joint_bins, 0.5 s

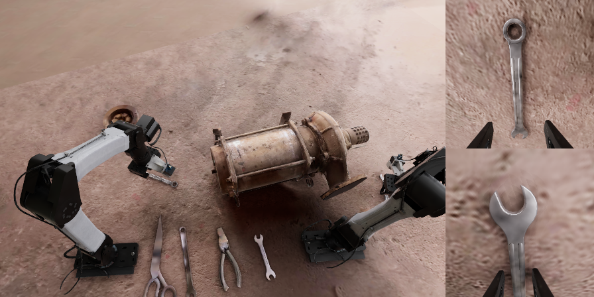R joints -58 102 58 -47 0 -42, 154 -631 13, 0 0 -100, -29 -96 0, 31. L joints -25 101 71 -61 0 91, 279 250 67, -2 1 -100, -90 44 2, 56. Camera -109 -7 864, 50 -2 -86, -6 -100 -1

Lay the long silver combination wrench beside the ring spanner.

128 111 157 81 128 128 0 128 136 113 151 128 128 154
